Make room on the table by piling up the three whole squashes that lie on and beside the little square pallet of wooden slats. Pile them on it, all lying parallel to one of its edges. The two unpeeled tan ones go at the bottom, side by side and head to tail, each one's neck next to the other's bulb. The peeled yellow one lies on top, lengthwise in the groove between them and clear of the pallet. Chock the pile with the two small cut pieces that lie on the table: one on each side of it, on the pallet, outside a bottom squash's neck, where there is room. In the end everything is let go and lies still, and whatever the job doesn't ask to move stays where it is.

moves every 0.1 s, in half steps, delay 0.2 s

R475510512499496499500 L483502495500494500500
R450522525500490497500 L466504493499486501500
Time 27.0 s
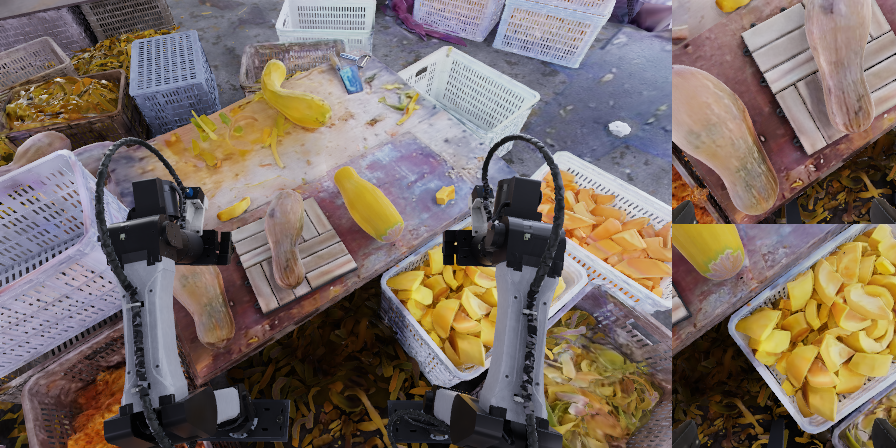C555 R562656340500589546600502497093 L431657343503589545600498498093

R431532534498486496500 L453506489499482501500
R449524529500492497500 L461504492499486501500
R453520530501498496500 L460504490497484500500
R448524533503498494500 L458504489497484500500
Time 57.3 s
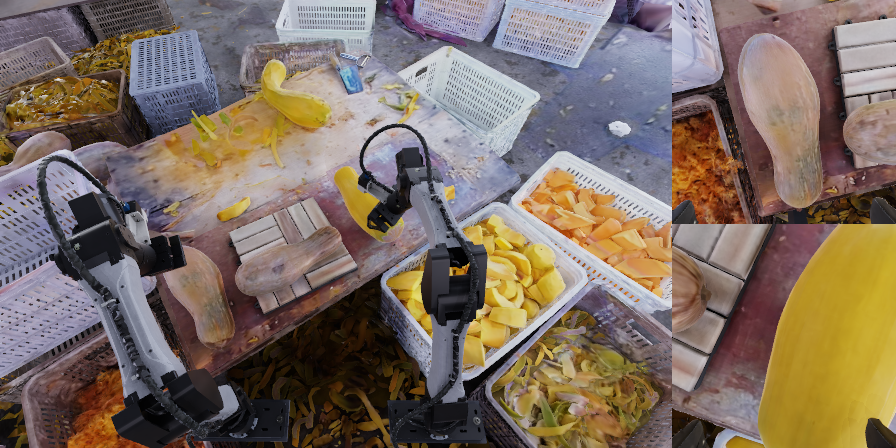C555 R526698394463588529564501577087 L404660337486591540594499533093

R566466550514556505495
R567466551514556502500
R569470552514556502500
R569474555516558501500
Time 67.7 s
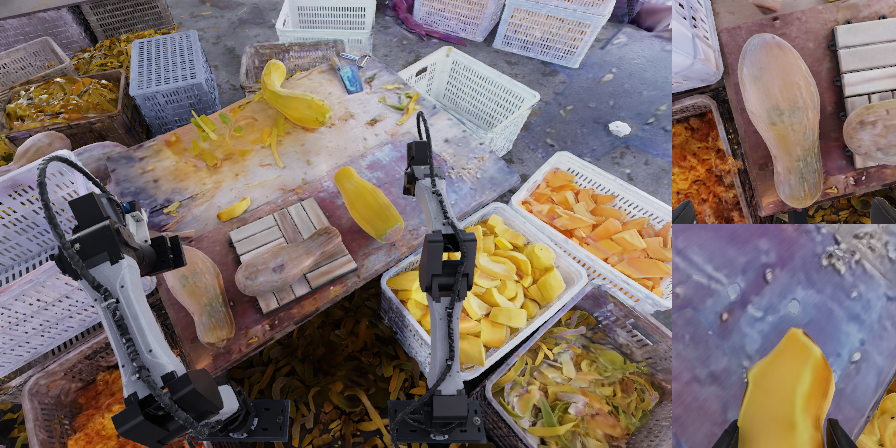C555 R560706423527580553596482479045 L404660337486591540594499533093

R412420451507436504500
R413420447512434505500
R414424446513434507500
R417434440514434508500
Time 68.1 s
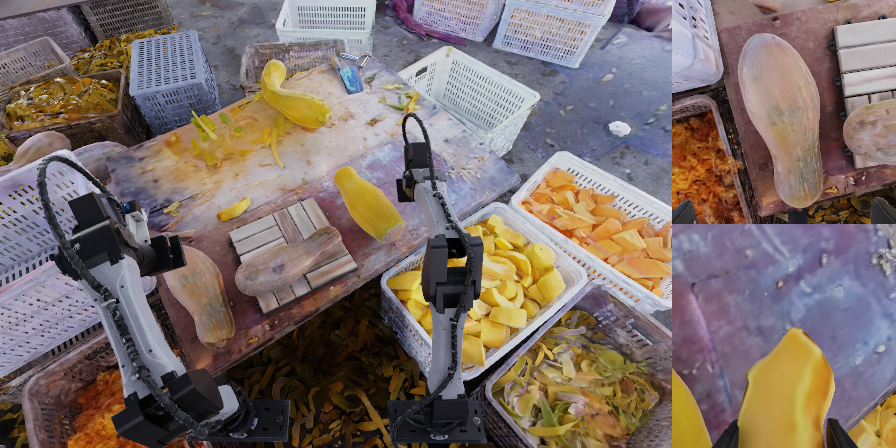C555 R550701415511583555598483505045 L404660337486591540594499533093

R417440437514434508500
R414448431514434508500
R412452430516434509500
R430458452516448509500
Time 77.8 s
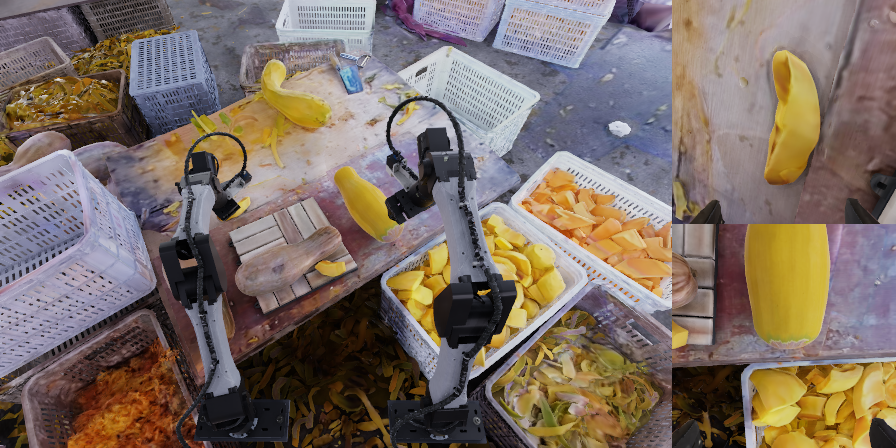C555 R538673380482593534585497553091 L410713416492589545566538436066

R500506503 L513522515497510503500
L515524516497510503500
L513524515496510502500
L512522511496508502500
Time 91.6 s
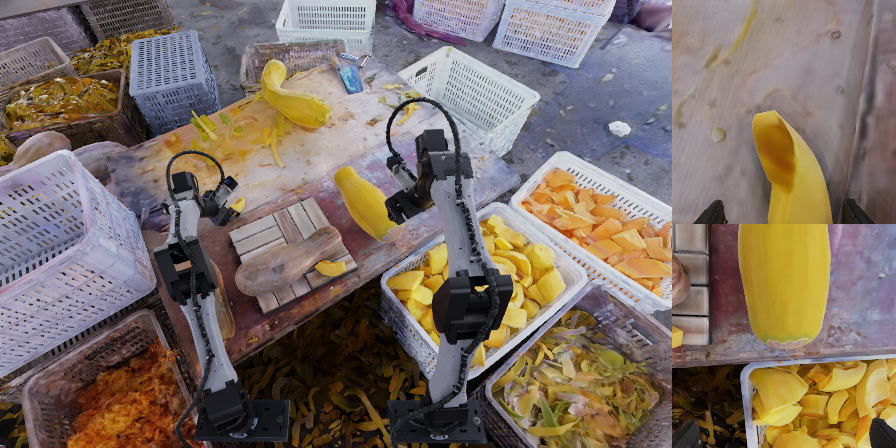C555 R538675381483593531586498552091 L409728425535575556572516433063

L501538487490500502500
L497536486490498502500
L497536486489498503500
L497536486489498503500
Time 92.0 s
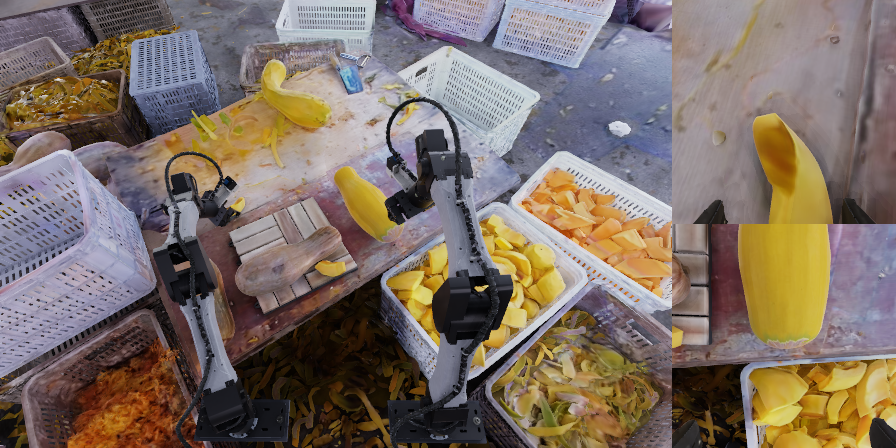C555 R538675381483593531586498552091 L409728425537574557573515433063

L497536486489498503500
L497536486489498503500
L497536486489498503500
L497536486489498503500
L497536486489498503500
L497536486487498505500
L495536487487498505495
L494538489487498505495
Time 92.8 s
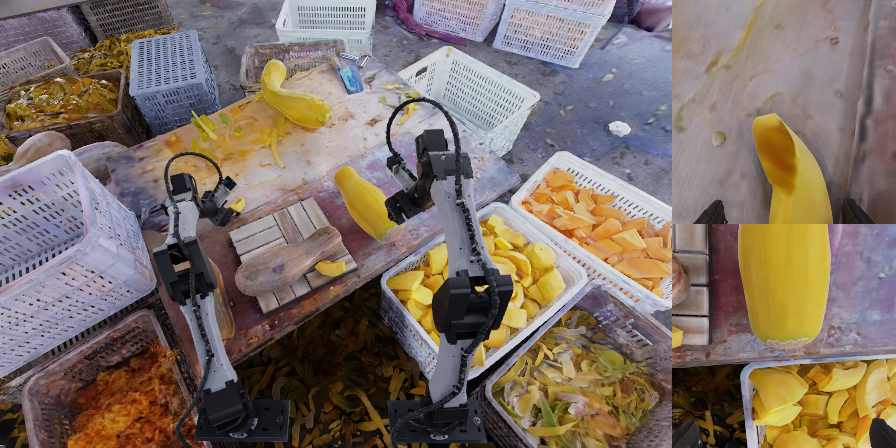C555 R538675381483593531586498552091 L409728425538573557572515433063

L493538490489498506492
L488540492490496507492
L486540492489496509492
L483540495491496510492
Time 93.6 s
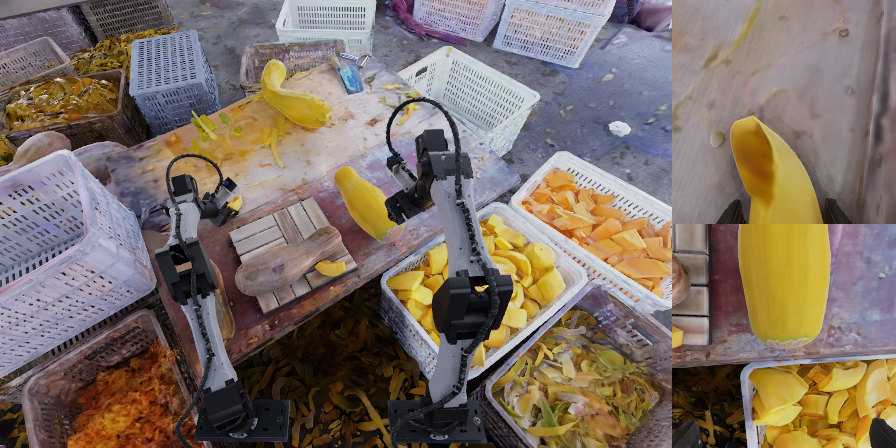C555 R538675381483593531586498552091 L409731426538573557573515433043

L491522486489498506500
L492520488490498507500
L494520486490498507500
L492520488492498506500
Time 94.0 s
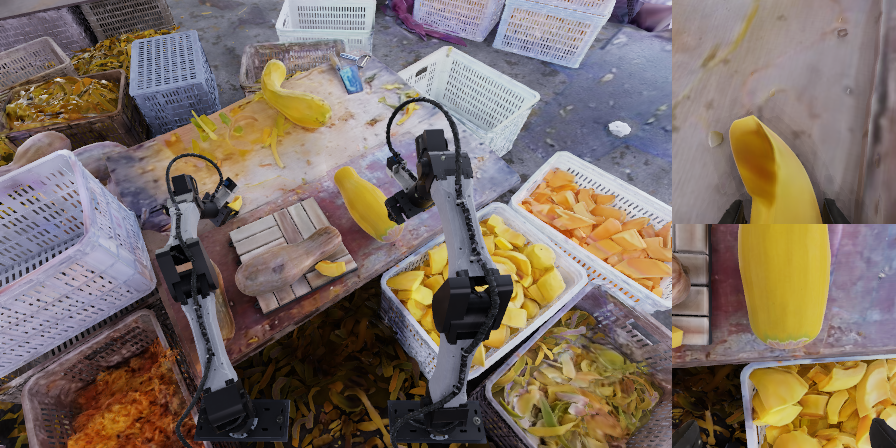C555 R538675381483593531586498552091 L409731426538573556573514433043

L491520486492498506500
L491520486492498506500
L492520488492498506500
L494520486492498506500
L494520486492498506500
L492520488492498506495
L492520488492498506495
L492520488492498506490
L491520489493498507490
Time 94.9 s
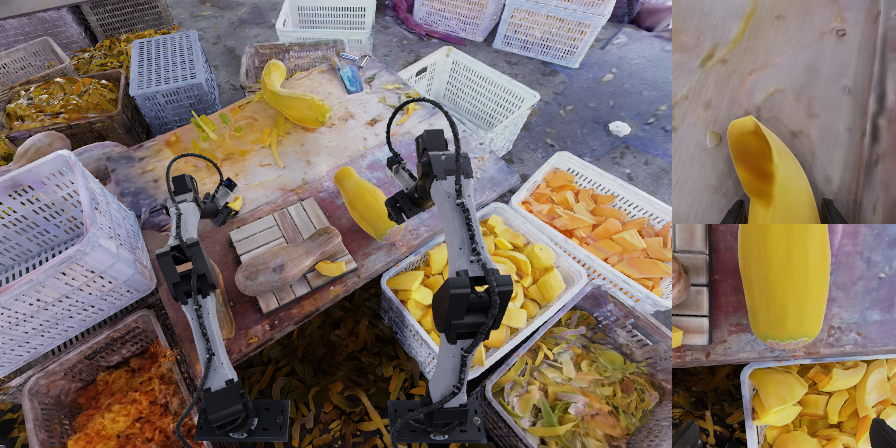C555 R538675381483593531586498552091 L409731426539574556572513432040

L490518491493498507490
L490518491493498507495
L491518492493496507495
L491518492493496507495
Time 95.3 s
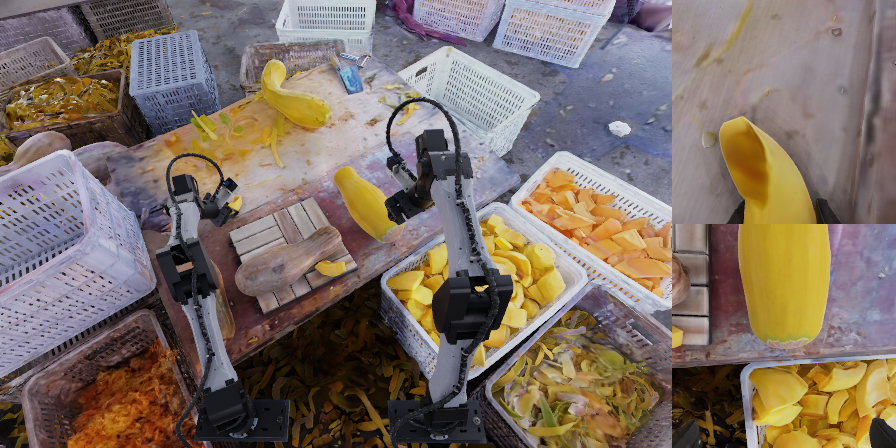C555 R538675381483593531586498552091 L410731425539574555572513432035

L491518492493496507505
L488518492493496507500
L487518491493496507500
L487518491493496507500
L488518492493496507500
L488518492493496507500
L488518492493496507500
L488518492493496507500
L488518492493496507500
L488518492493496507500
L488518492493496507500
L488518492493496507500
L494490486495498506500
L498460479496498504500
L502434474496500502500
L507406471499502499505
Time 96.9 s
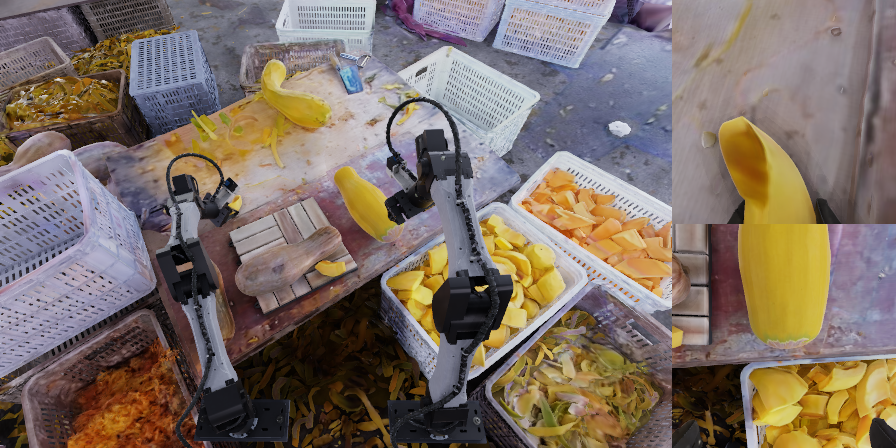C555 R538675381483593531586498552091 L410731425539574555572513432034

L508408480503502497505
L511410485504502496500
L510412493508502494505
L510416495508502494500
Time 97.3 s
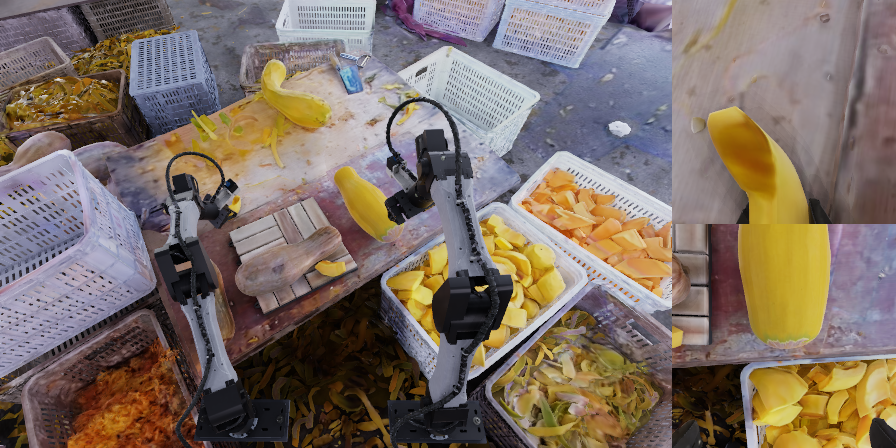C555 R538675381483593531586498552091 L410731422536578551572512432028

L510416495510502495500
L510416495510504495500
L510418498510504495500
L506428508513504495505
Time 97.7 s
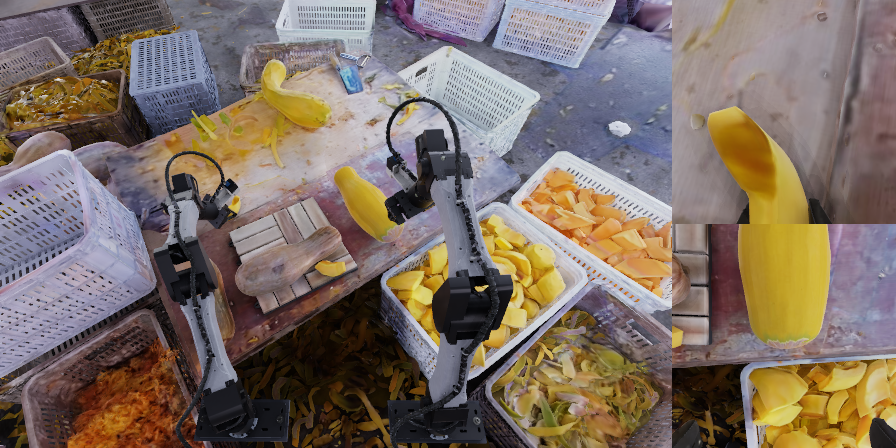C555 R538675381483593531586498552091 L410729420537579550572510432024

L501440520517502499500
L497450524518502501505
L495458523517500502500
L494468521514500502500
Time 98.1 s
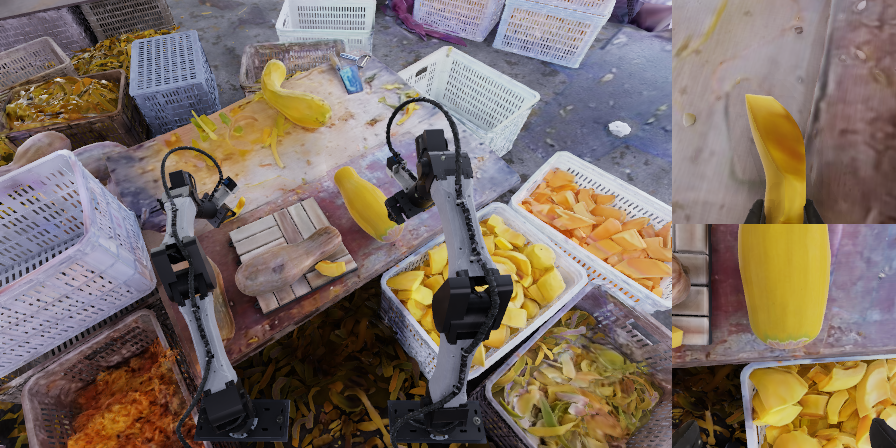C555 R538675381483593531586498552091 L411725418539578548572507431021

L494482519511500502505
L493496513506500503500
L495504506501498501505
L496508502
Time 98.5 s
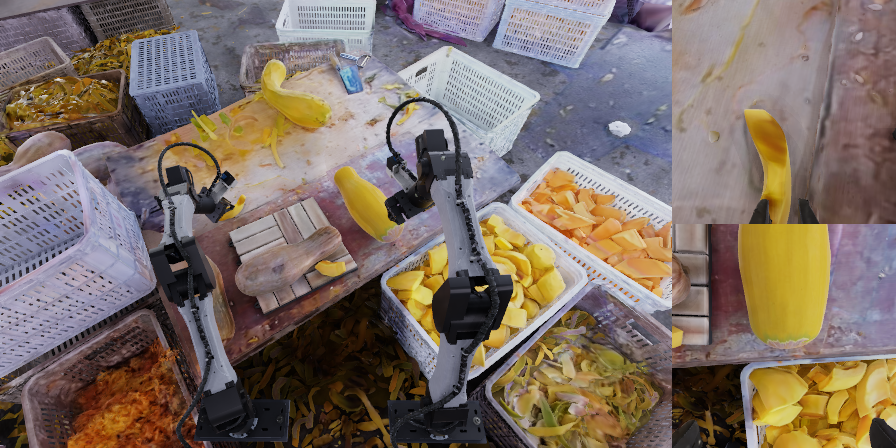C555 R538675381483593531586498552091 L411719421540575553571512431016

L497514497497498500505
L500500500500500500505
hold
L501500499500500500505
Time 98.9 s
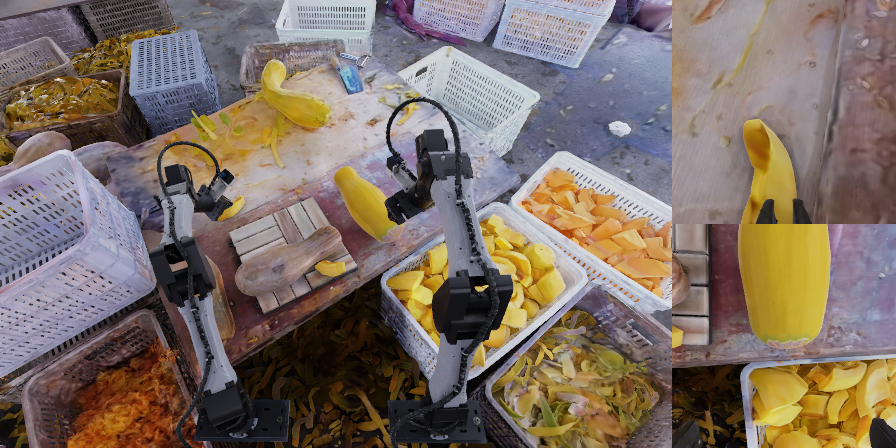C555 R538675381483593531586498552091 L411718422539574555571514431009

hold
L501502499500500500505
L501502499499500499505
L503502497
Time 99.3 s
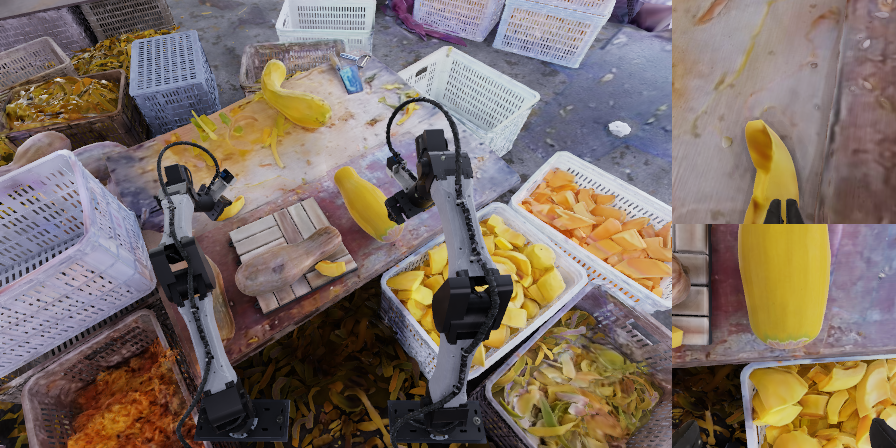C555 R538675381483593531586498552091 L411718422539574555571514431004

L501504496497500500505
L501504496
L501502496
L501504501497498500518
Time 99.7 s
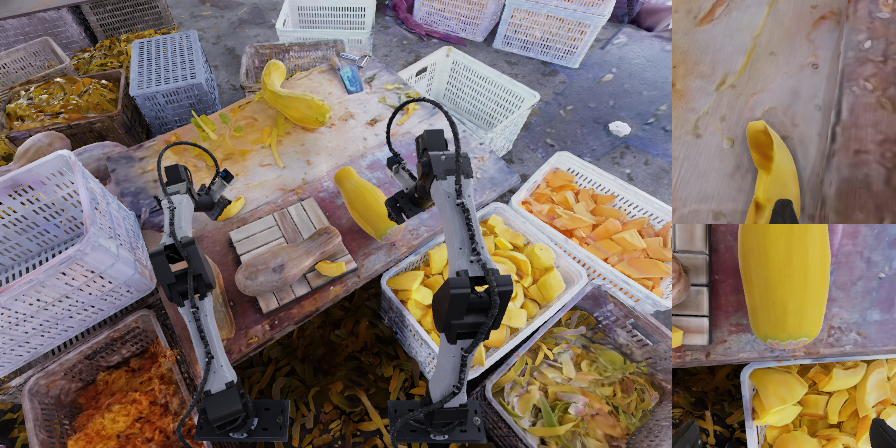C555 R538675381483593531586498552091 L411718422539574555571514431000

L499506507499494501518
L499506513497492503529
L497508519499490504518
L497510521499490507527
L495516523497488506518
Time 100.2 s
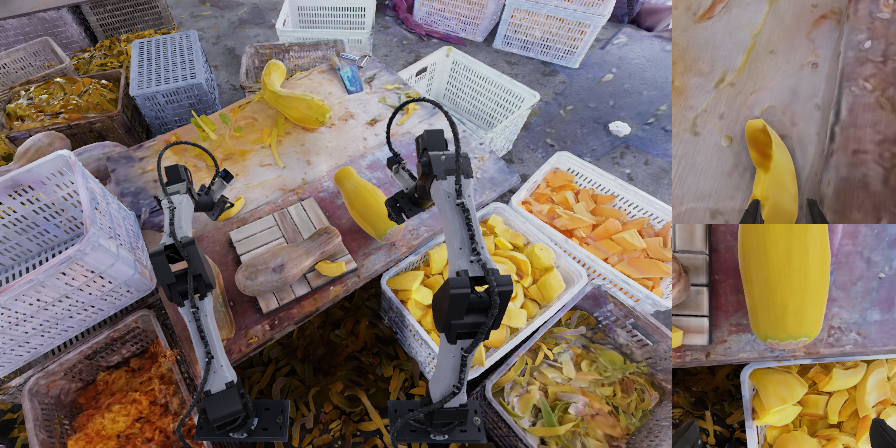C555 R538675381483593531586498552091 L411718422538574555572513432030

L497524521497490506519
L499530521497490506510
L502552515494492503506
L501566514494494503500
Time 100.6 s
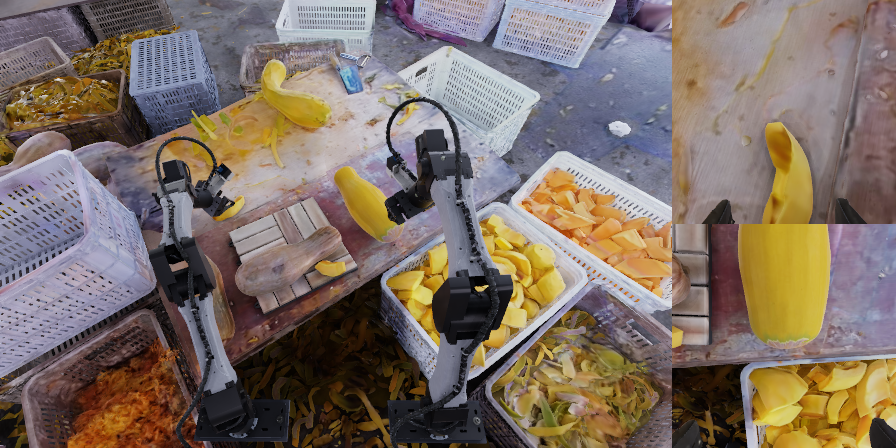C555 R538675381483593531586498552091 L409715424534574558575516436058

L500576511493496502500
L500588506492498503500
L502592504490498502500
L503588503490498502500
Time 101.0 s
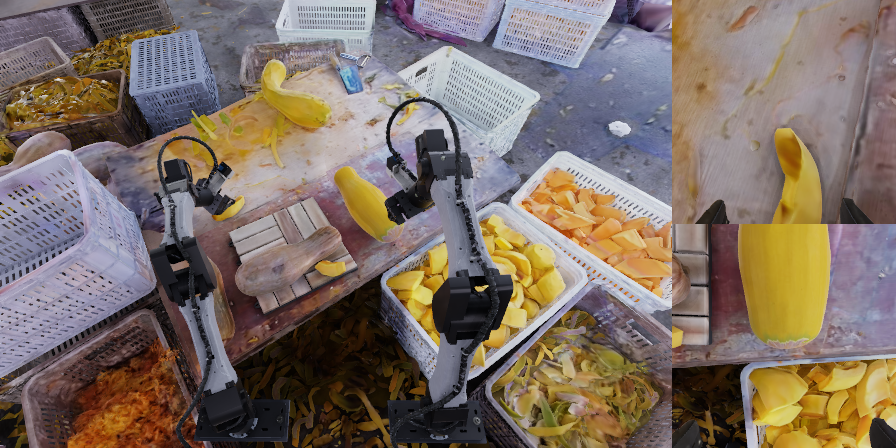C555 R538675381483593531586498552091 L409716426533573560576517437061

L502580504493498502500
L503576503493498502500
L503576503493498502500
L503572503493498502500
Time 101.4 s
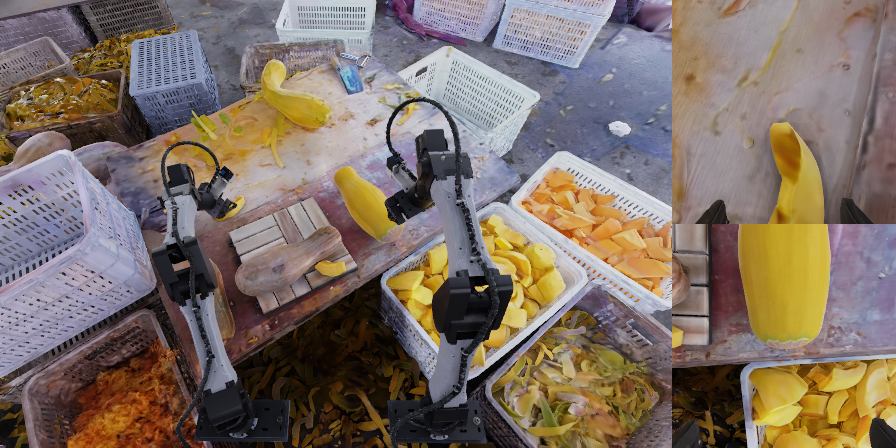C555 R538675381483593531586498552091 L408721426533574559576517437061

L503570503493498502500
L503568500492498500500
L504564498490498502500
L504562498490498502500
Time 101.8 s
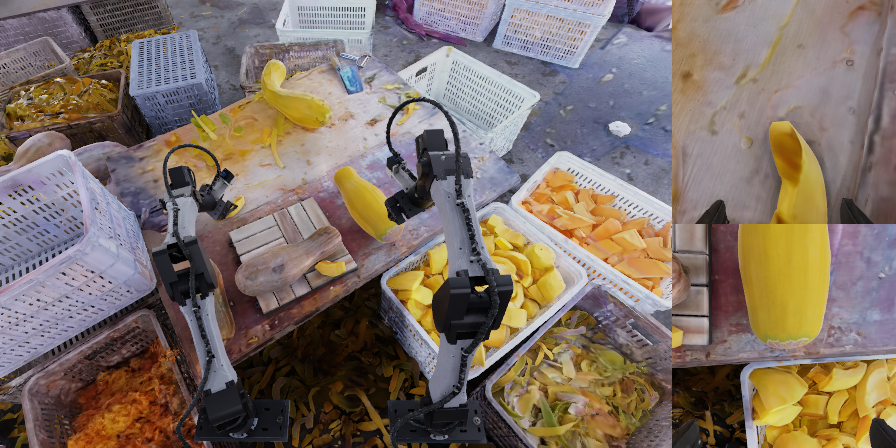C555 R538675381483593531586498552091 L408722427532573560576518437061

L504560498490498502500
L506560497492498500500
L506552497492498500500
L504530498
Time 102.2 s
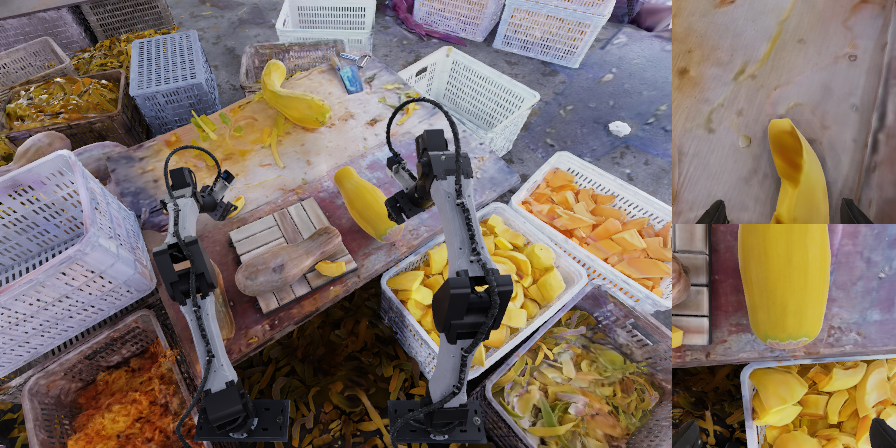C555 R538675381483593531586498552091 L408726427532574559576517437061

L502508504
L503502500
hold
hold
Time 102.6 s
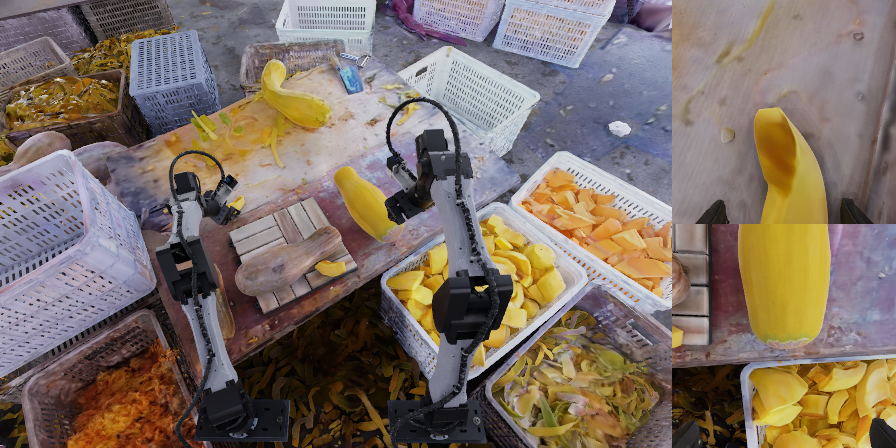C555 R538675381483593531586498552091 L409730427531576558577516438061

hold
L503502497499502499495
L503502497499502499495
L504502496500500500490
L503500497500500500490
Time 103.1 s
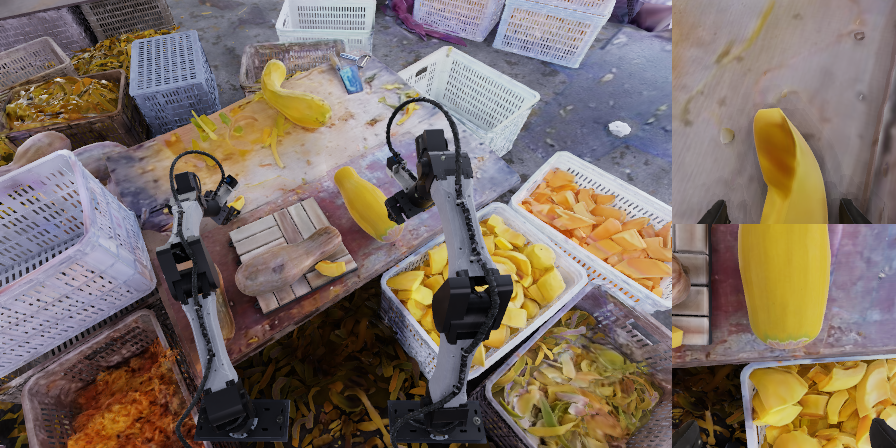C555 R538675381483593531586498552091 L409730427531576557577516438058

L503500497500500500490
L501496496500500500490
L500494494500500500490
L501496493500500500490
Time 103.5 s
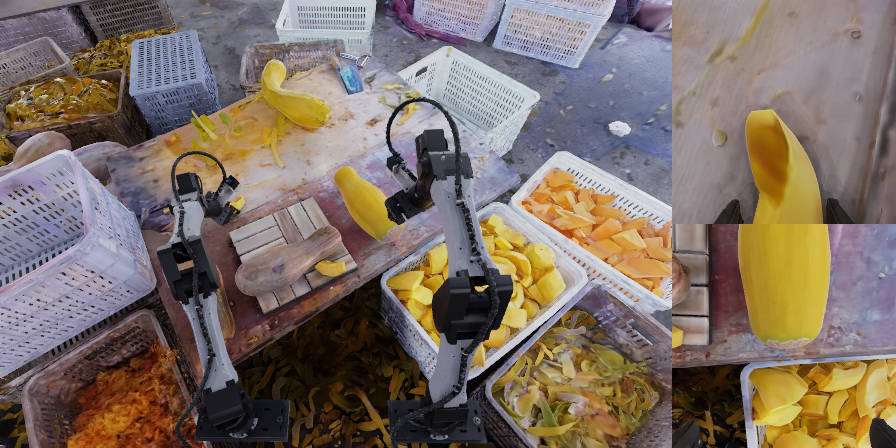C555 R538675381483593531586498552091 L409731427531576557577515438044

L502496491499500499490
L502496491499500499495
L502502491499500499495
L502508491499500499495
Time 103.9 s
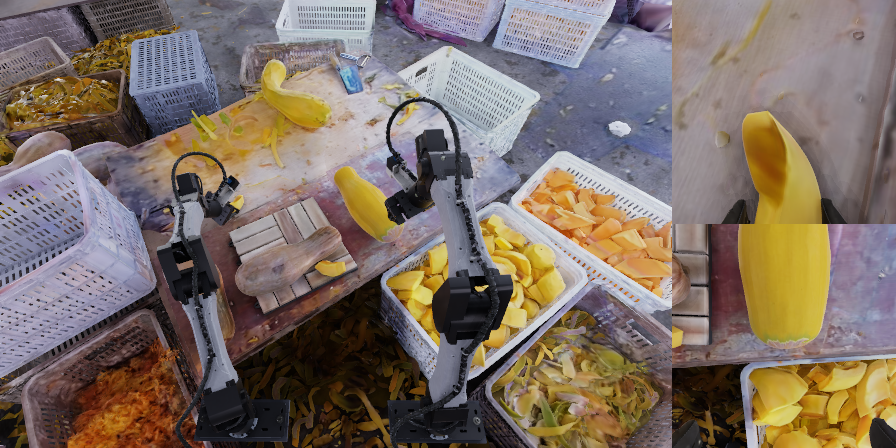C555 R538675381483593531586498552091 L409731427531575558576517438040

L502514491497500497505
L502520491
L502518491
L502518491
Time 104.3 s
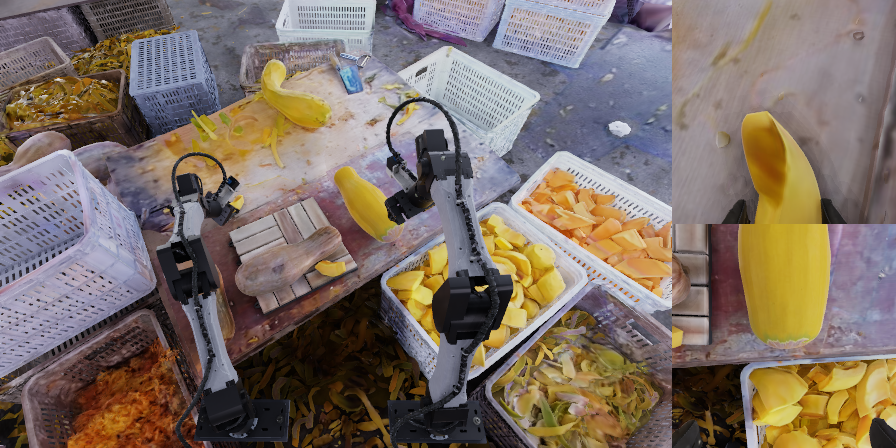C555 R538675381483593531586498552091 L409731427531575559576517438040

L502518491
L502518491
L502518491
L502518491
L502518489
L502518489493500499500
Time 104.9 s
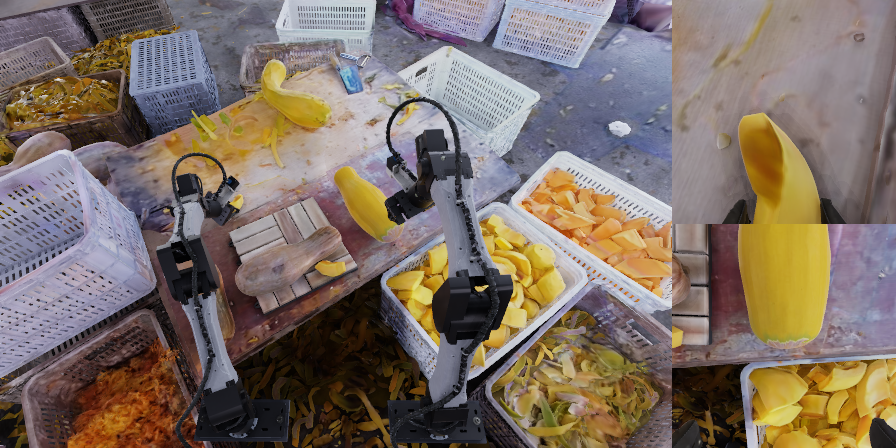C555 R538675381483593531586498552091 L409731427531574559576518438039

L502518489493500499500
L498514490494498500505
L498514490494498500500
L498514490494498500500
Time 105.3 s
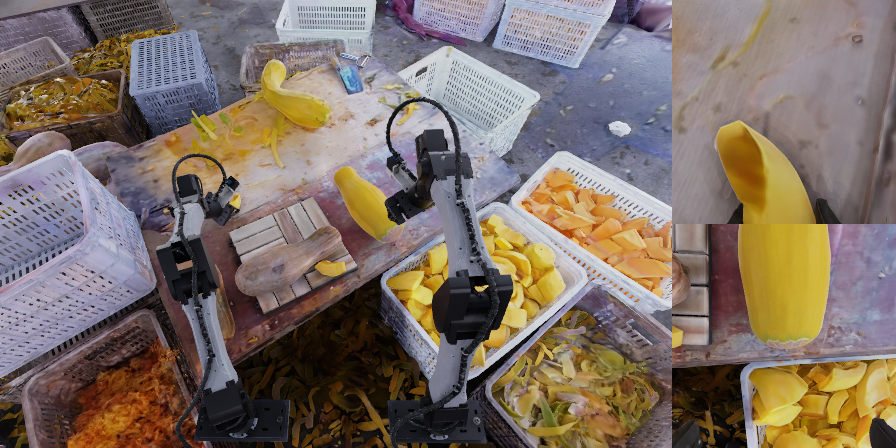C555 R538675381483593531586498552091 L410731427532574560576517438035

L498514490493498502500
L498514490493498502500
L498514490493498502500
L500512492494500500500
L500512492494500500500
L500512492494500500505
L500512492494500500500
L500512492
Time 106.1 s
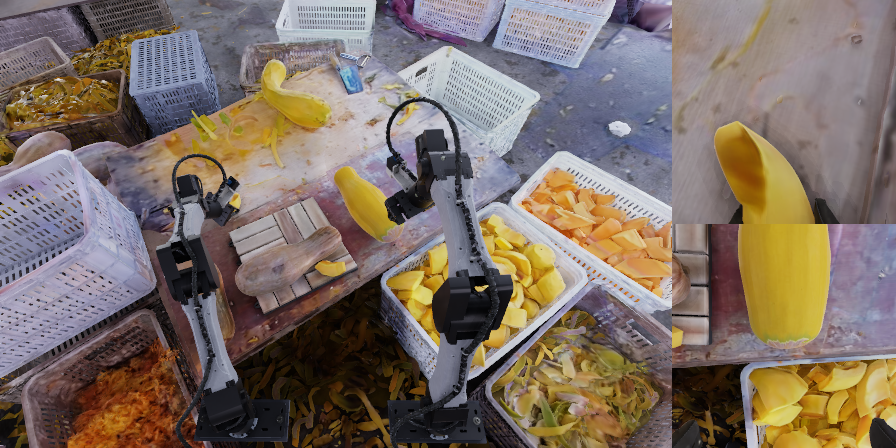C555 R538675381483593531586498552091 L410731427532573560576517438034

L500512492
L500512492
L500510492
L500512492
L500510492
L501506493
L500500494
L501496496
L501492496
L500492500
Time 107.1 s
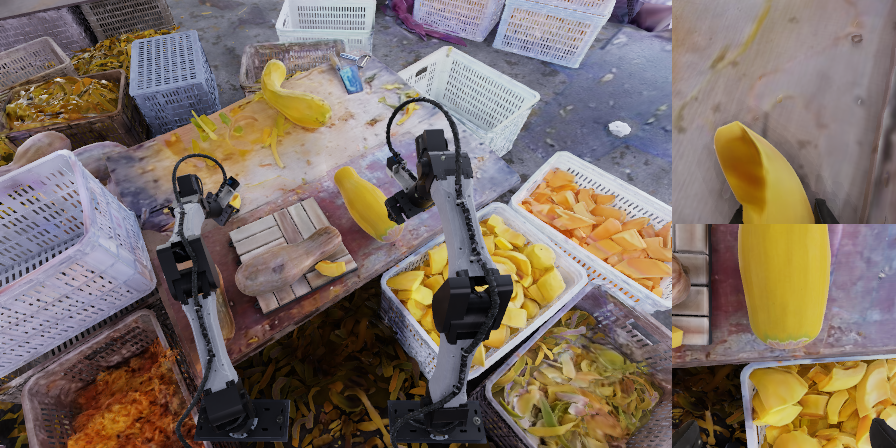C555 R538675381483593531586498552091 L410731427531575559576517438033

L500492503
L500492506
L502492507
L500492508
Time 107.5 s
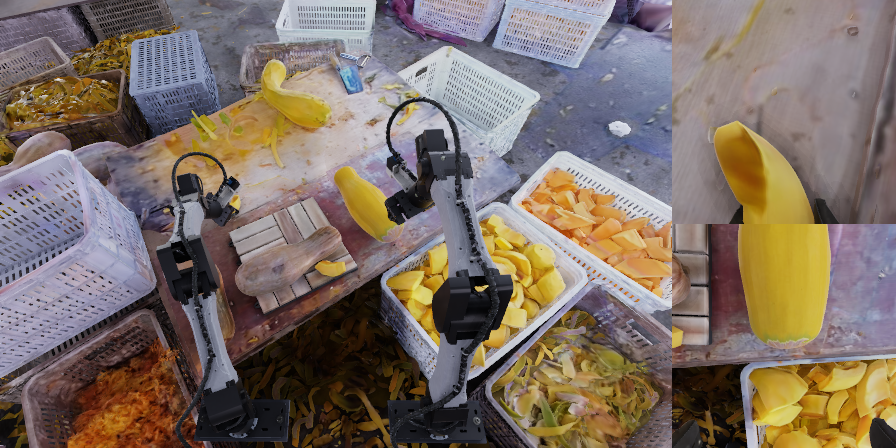C555 R538675381483593531586498552091 L410731426531576557577515438033

L500492508
L499492507
L499492507
L499492507
